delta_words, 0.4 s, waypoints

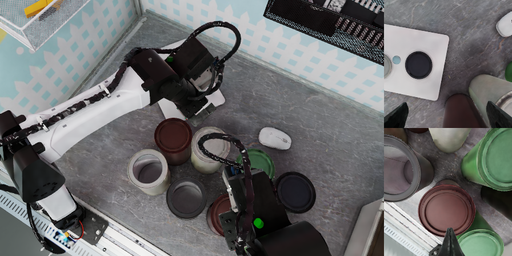R 109 567 21, -6 97 22, 96 -1 29, 0. L 16 589 312, 31 91 27, 62 2 -79, 99. Camera 762, 1 93 37, 100 -2 0

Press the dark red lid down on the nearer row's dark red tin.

R left 7 up 2 away 1 ccw 2 L left 15 down 53 away 95 tipaway 3 ccw 11 tipright 4 open 1
